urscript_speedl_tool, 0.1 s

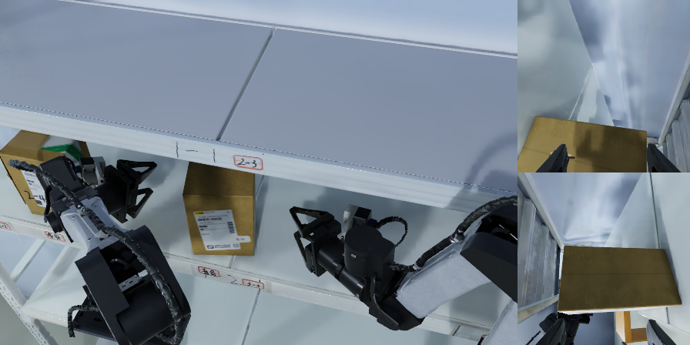R 74 684 545, -57 15 81, 17 98 -7, 65. L -222 663 644, 57 28 77, 25 -95 16, 64. Camera 828, 0 71 71, 100 0 0

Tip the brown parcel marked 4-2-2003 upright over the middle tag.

speedl(in_tool([-0.006, 0.042, 0.118, -0.21, 0.02, -0.06]), a=5) # right
rq_move(165) # right
speedl(in_tool([-0.052, -0.056, 0.018, 0.18, -0.08, -0.06]), a=5) # left
rq_move(165) # left
